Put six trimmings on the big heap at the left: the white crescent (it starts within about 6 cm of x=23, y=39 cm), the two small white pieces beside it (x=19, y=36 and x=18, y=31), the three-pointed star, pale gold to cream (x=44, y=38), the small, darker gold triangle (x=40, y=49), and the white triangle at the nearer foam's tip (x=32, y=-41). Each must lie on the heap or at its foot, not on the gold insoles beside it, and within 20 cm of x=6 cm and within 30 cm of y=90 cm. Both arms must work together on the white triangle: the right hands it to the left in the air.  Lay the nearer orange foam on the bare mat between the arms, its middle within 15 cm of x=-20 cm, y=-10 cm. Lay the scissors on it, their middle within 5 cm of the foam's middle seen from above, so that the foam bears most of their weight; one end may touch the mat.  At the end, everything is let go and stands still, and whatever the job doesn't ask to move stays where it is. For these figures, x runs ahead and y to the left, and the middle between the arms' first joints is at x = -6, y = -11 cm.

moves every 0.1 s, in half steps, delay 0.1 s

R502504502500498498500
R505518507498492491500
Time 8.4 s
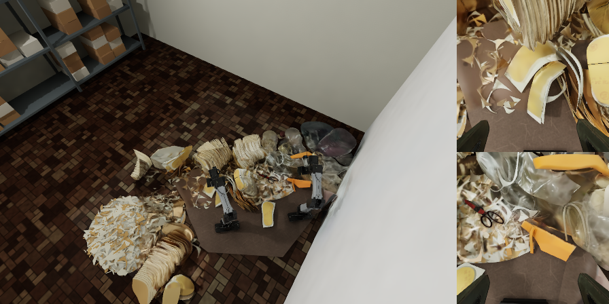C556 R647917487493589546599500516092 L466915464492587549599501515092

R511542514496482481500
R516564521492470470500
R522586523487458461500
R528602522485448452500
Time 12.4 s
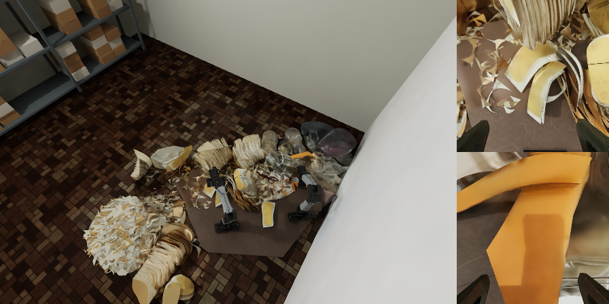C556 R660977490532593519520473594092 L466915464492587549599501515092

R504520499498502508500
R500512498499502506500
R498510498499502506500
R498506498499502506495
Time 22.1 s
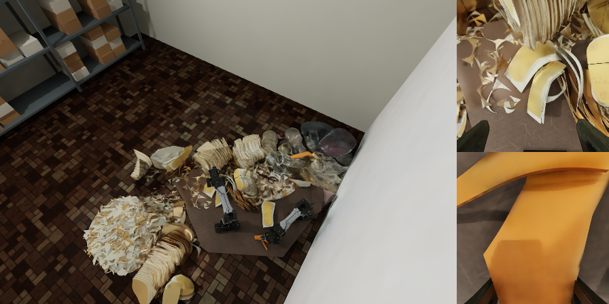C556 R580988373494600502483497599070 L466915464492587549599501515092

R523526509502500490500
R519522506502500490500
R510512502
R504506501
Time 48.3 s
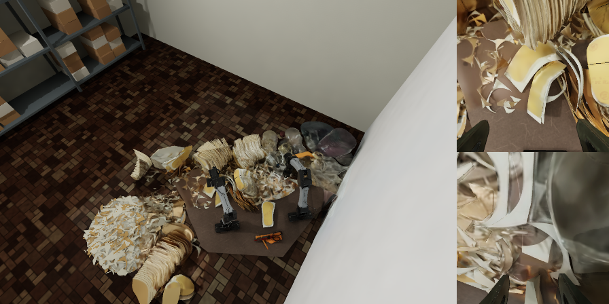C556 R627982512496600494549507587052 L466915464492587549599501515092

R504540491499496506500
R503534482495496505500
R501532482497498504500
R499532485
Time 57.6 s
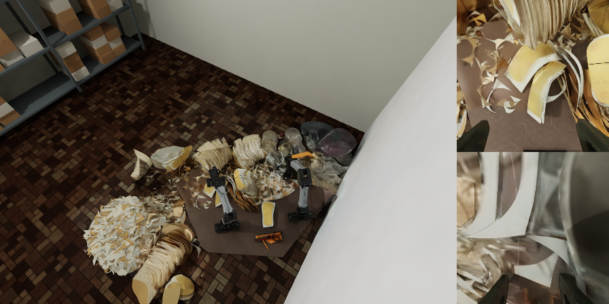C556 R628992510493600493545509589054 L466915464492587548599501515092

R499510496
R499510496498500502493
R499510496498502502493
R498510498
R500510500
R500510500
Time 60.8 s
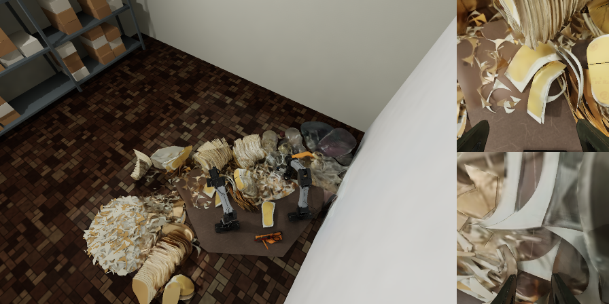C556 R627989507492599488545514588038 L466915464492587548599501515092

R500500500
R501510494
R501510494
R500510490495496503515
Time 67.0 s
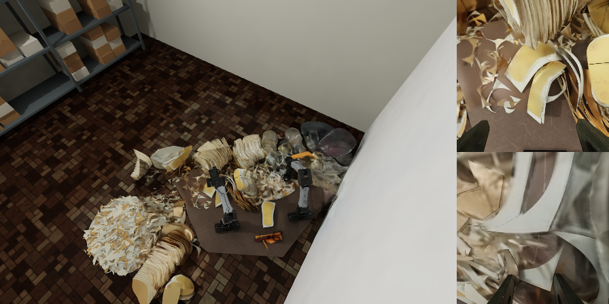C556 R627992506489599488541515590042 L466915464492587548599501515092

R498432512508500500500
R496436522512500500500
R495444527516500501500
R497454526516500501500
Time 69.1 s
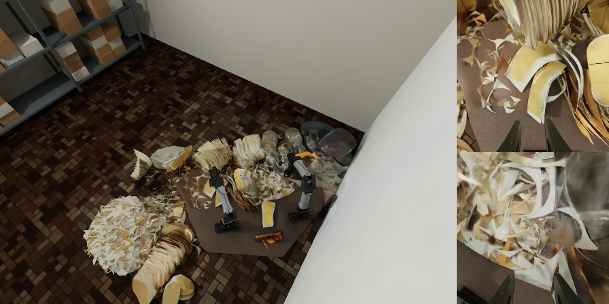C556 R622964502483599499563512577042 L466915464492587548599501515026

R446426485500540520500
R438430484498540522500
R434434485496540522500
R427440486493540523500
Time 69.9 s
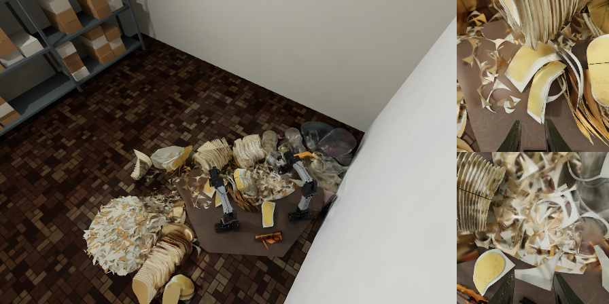C556 R606943496469595508584523550042 L466915464492587548599501515026

R411466485485538524500
R409472488483538525500 L527502505509498498500
R408474492483538525500 L555502511517494497500
R406478492481536525500 L577504511524490492500
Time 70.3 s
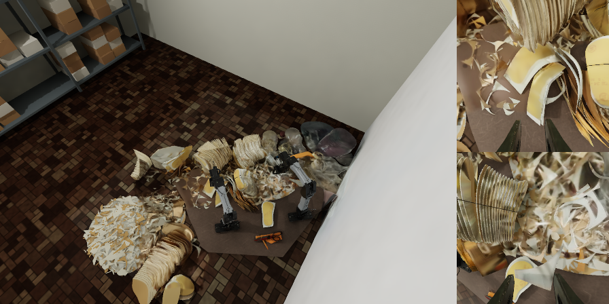C556 R592937492460591509588535532042 L468915465492586551599501513026

R406482492477536524500 L578502507527484489500
R406488492473534523500 L574506506526482483500
R405494494471534523500 L572512506523480478500
R403502493468532520500 L570514508521480474500
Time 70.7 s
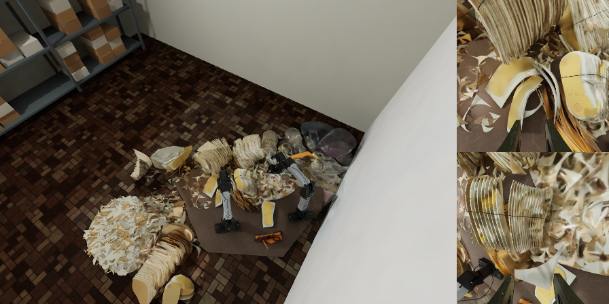C556 R580933490452587511587546518042 L482914468496577564599495512026

R404504491466530520500 L570512508524482472500
R403502493466528520500 L569512509522482470500
R403500493466528520500 L570512508521484467500
R404500491464526519500 L569512509519484463500
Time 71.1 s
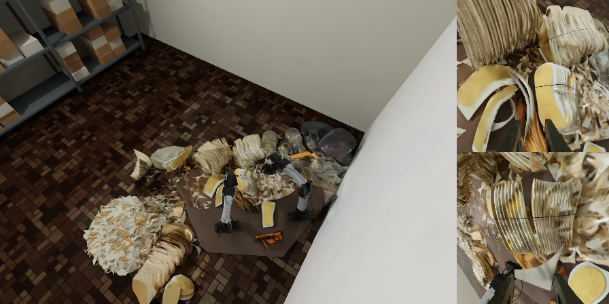C556 R564930488443582508582557498042 L498914470505565576597478512026

R404500489462526517500 L568514509520486461500
R404502491460524517500 L568514509517488456500
R404504491460522517500 L568514509515490454500
R408506492460520515500 L564514508511494455500
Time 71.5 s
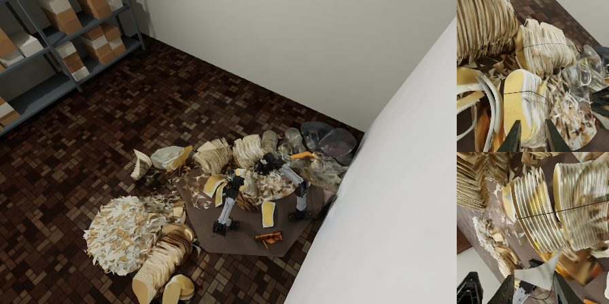C556 R550927486436577504575564480042 L511914473516551585590457509026

R418508490463516511500 L554516506506494460500
R430510492467514510500 L542516504503496466500
R450514496476510506500 L524514501500496478500
R456516497479508504500 L509514498498496489500
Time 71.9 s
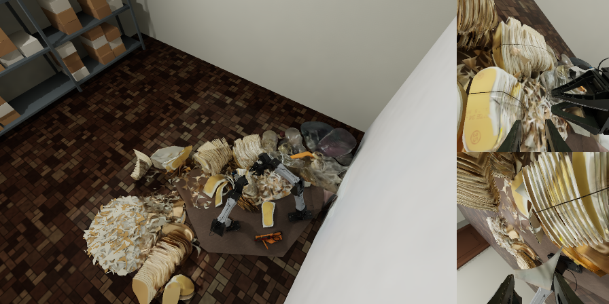C556 R540926484431573500568564466042 L520915475525542587580440506026

R458516498481506504500 L502510498499496496500
R458518498481504502500 L500506498
R460522498483502503500 L498508498
R464522497485502501500 L498510498
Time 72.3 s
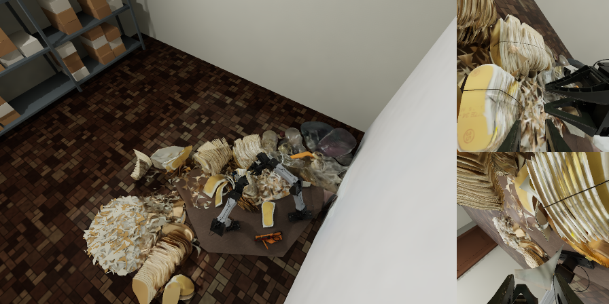C556 R535924483429570498564564458042 L522916475526541588577436507026

R466524495485500501500 L498506500
R464522497485500501500
R464522497487500502500
R472526499488500500500
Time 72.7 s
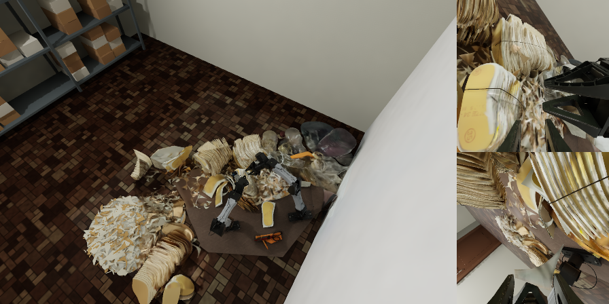C556 R532924483428569496563563454042 L521917475525541588577436508026

R478528498490498498500
R482526500492498498500
R484528499494498499500
R484528499494498497500
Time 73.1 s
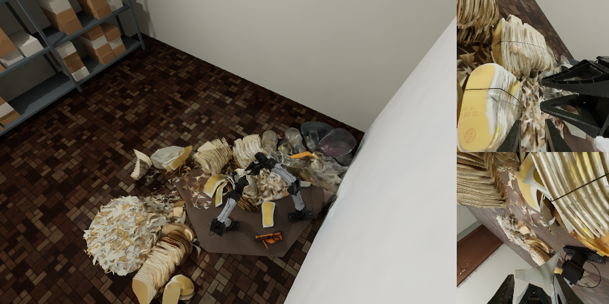C556 R531923482427568495562563452042 L521916475525541588577436508026

R484530499494498497500
R486528499494498497500
R490520500
R496506501
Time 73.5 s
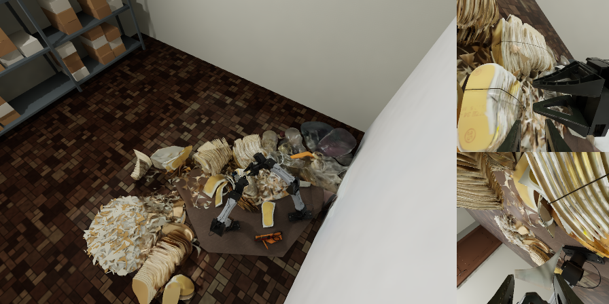C556 R529927482428569493563561451042 L521916475525541588577436508026

hold
hold
hold
L507510516
L512520533
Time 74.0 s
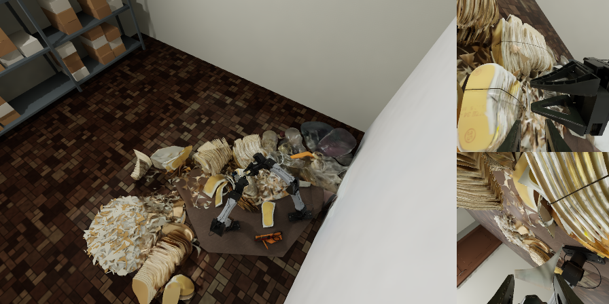C556 R529927482428569493563561451042 L521916475525540588577436508026

L511526529
L509536528493502503500
L509528528
L510526533
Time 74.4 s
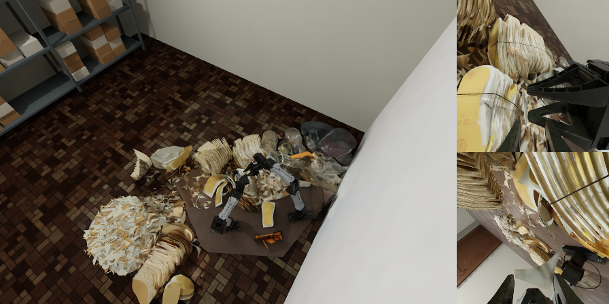C556 R529927482428569493563561451042 L523918479525540588576436507026

L508526524
L506522520
L504518519
L504520519
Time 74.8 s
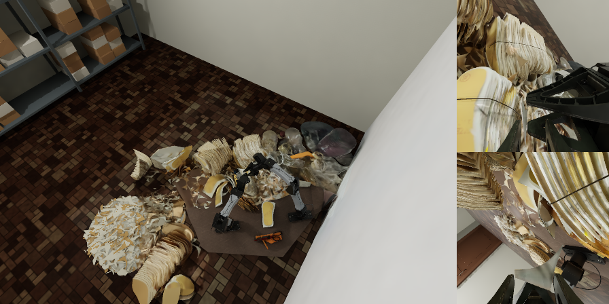C556 R529927482428569493563561451042 L525921482525540588576435508026

L502520519
L501518515
L501518515
L503518515
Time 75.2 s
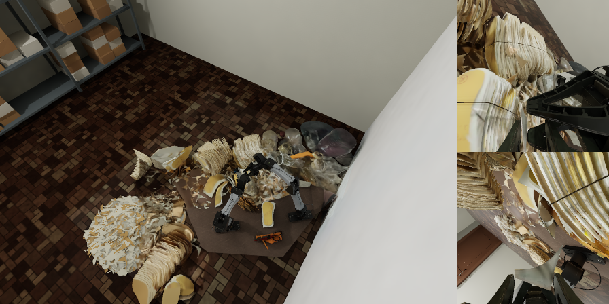C556 R529927482428569493563561451042 L525922485525540588576435508026

L502516511
L500514508
L499512506
L499512506
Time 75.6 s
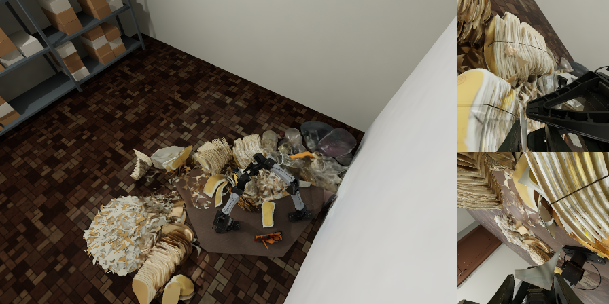C556 R529927482428569493563561451042 L526923486525540588576435508026

L499512506
L499512506
L501508504
L502504502
hold
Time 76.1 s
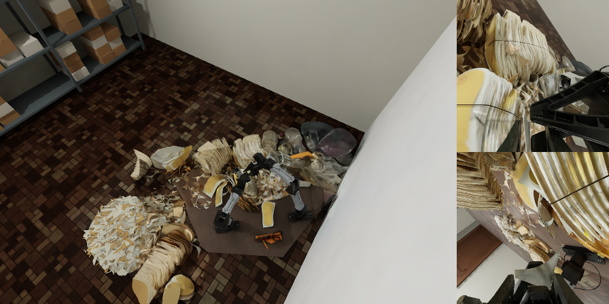C556 R529927482428569493563561451042 L526924487525541588577436508026

L500500500500500500473
L500500500500500500473
L500500500500498500492
L504496499
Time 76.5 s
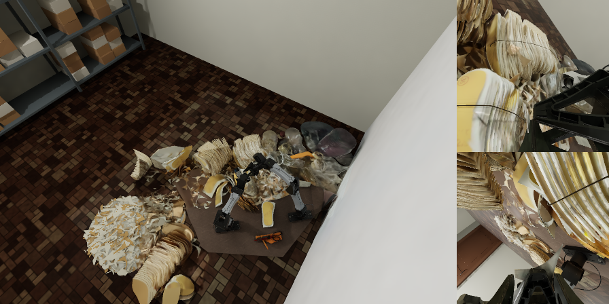C556 R529927482428569493562561451042 L525925487525542587578438508001

L502496498
L500496500
L500496500
L500496500
R500500498500500500520 L502496500
R500500498500500500520 L502496500
R500500498500500500512 L500496500
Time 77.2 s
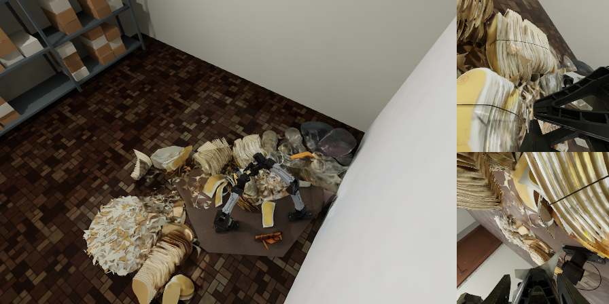C556 R529927482428569493562561451049 L525925487525542587577437508001

L500496500
L500496500
L500496500
R525494507498504498500 L481494484502502509499
R551492512497508495500 L463490468502500513499
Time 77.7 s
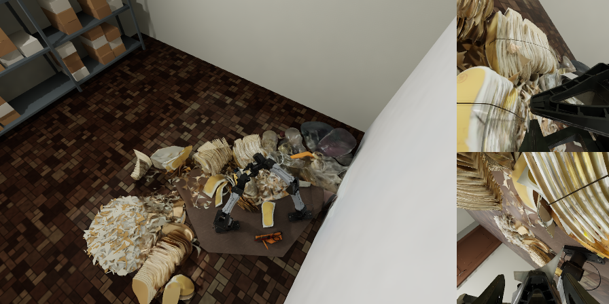C556 R529928482428569492563560451061 L526925487525542587576435509001

R571486512495512495500 L445488457501500515499
R585470515498516498500 L435490457501500515499
R595468523499520496500 L419490466503496517499
R590470518501518496500 L427506467499500518499
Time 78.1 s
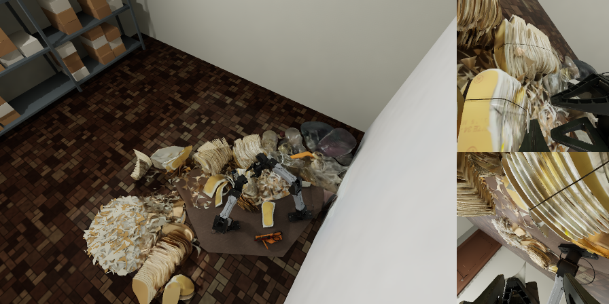C556 R537929482430571492563555445061 L518921481522542588579439509001

R562476508501512496500 L456516477495504513499
R556480505501512496500 L463518481495506513499
R556486503501512496500 L465518481496508511499
R560486504501512496500 L461516480496506511499
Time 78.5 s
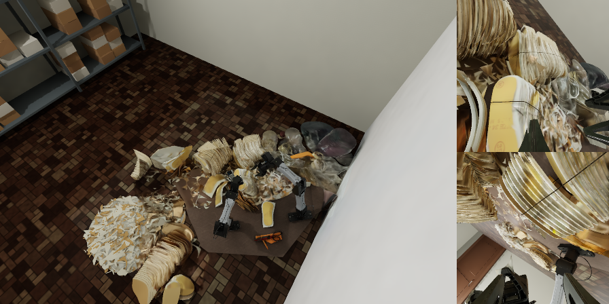C556 R545927483431572494561553441061 L510920478518542589582444510001

R548480505503510496500 L477514481497508507499
R540480504503508496500 L485516483495508507499
R538486503503508496500 L485518485495508507499
R540488506502508498500 L482516486495506505499
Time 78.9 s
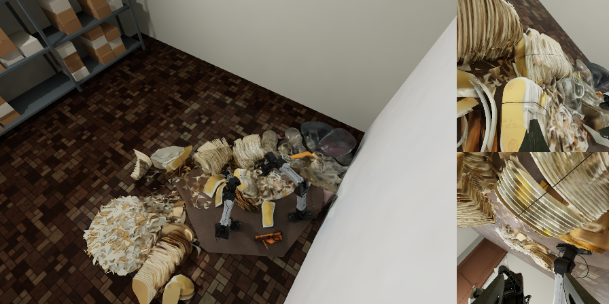C556 R552927483432573495559550437061 L504920476516543589584447511001

R538486503502508498500 L482512486497506506499
R536484503504508499500 L485514485495506505499
R535482501504508499500 L487514485495506505499
R534484503504508499500 L487512485497506504499
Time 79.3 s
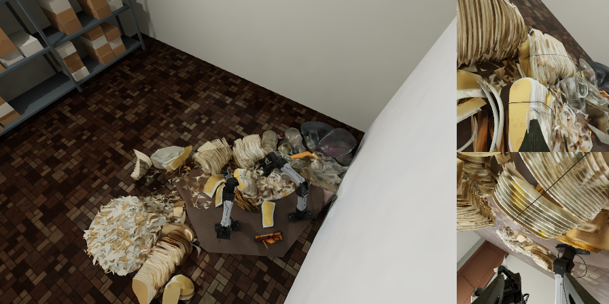C556 R555927482433574496558549435061 L500920476515544588585449511001

R530484504504506499500 L490510488497506504499
R524486505504506499500 L496510489497506504499
R520486504504504499500 L502514490496506501499
R518486503504504499500 L502514492
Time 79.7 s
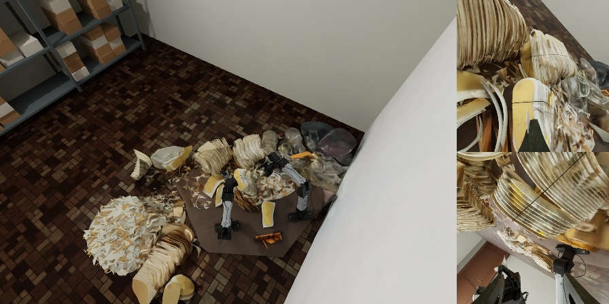C556 R557927482433574497558549435061 L499919475515544588586450510001

R518486503504504499500 L500514492
R518486503504504499500 L500514492
R513486505 L500512492
R509492504 L501510496
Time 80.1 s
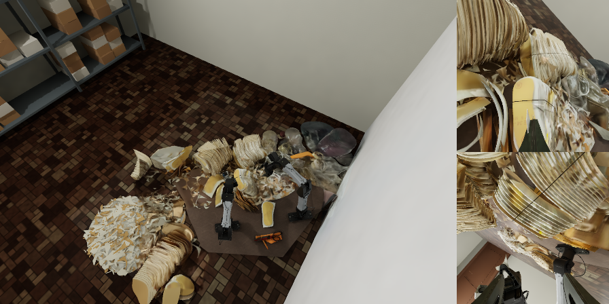C556 R558926482433574497557549434061 L499920474517545588586450509001

R504496503 L500506498
hold
hold
hold
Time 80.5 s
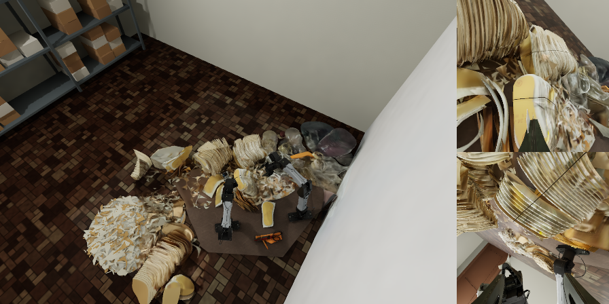C556 R559925483433574499557549434061 L499921474517546587586450509001

hold
L493498503500498502499
L479492514499494506499
L457482530500488512499
L431466550500484520499
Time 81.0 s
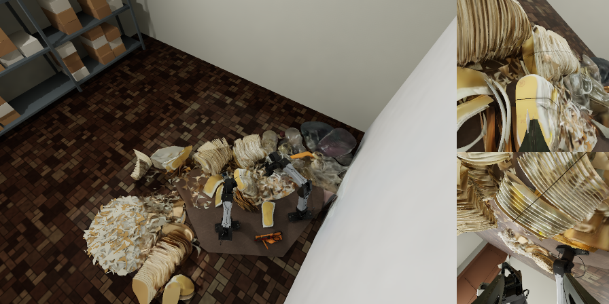C556 R559925483433574499557550434061 L498922474516546587586451510001

L401442566503478527499
L369432574503476535499
L338434576500472541499
L307442572493470546499
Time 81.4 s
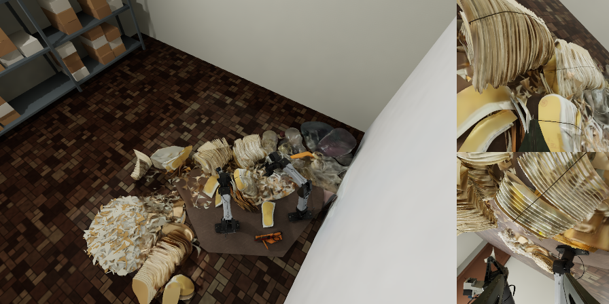C556 R559925483433574499557550434061 L479918484498551586589462525001

L276450560486468550499
L247460542482466551499
L222472517476466552499
L203488485468466551499
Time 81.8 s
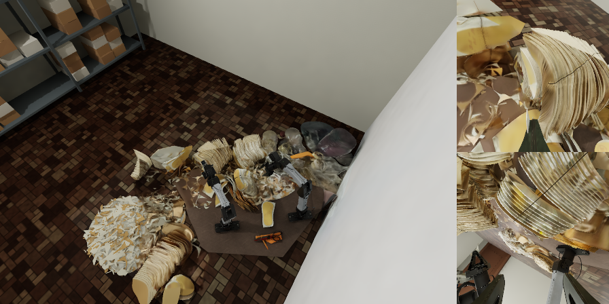C556 R559925483433574499557550434061 L440914493470556577587484546001

L192504448462468548499
L297500456473482535499
L300510430470482531499
L281514398466480530499
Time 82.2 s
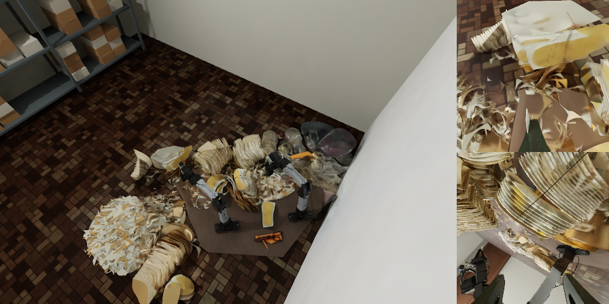C556 R559925483433574499557550434061 L395918484446561558578509562001

L235532346460474529499
L316538378466482518499
L338546369464484515499
L345538354464486515499
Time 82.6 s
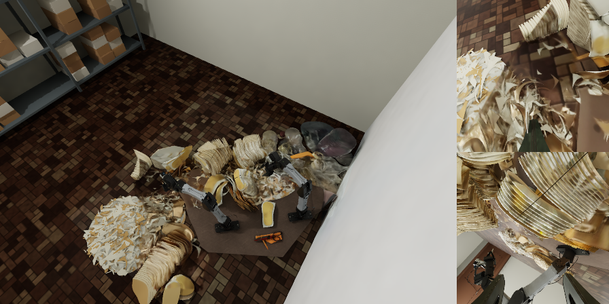C556 R559925483433574499557550434061 L361926462434565539566526570001

L331548310462482515499
L346572278462478509499
L381572297462482505499
L415554341469490504499
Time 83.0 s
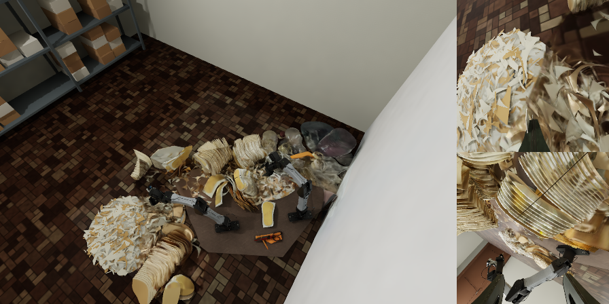C556 R559925483433574499557550434061 L336935433428567521558540571001

L439534382475494505499
L460514431483498505499
L477502471489500506499
L485494495495500505499
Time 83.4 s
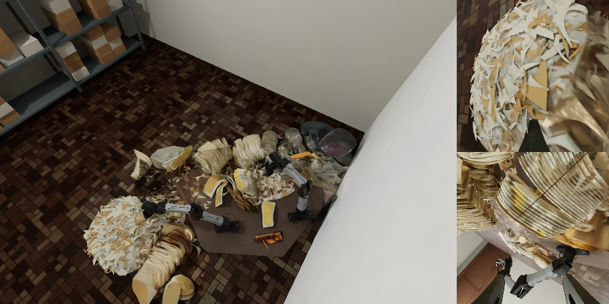C556 R559925483433574499557550434061 L326945408428570506554549568001

L487494504497500506499
L487494506
L487494506
L487494506
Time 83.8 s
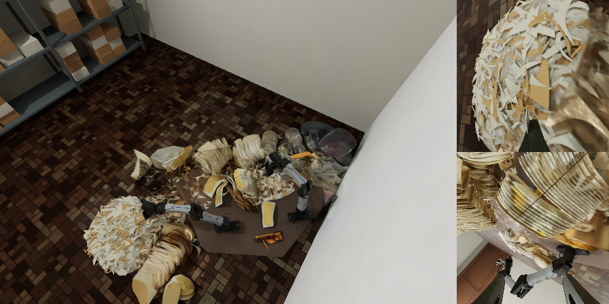C556 R559925483433574499557550434061 L325945407428569506554550567001

L489496504
L493500503
L495500503
L497502506
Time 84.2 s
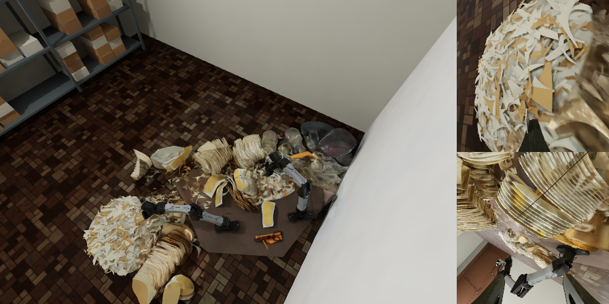C556 R559925483433574499557550434061 L324944407427568506553552567001

L499500506
hold
hold
hold
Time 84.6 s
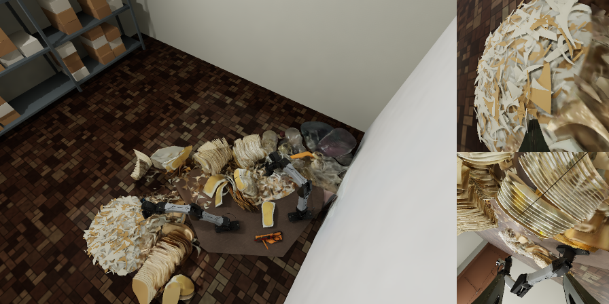C556 R559925483433574499557550434061 L324945408427568506553552567001

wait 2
L493512497
L486524497
L484538497
L485548495
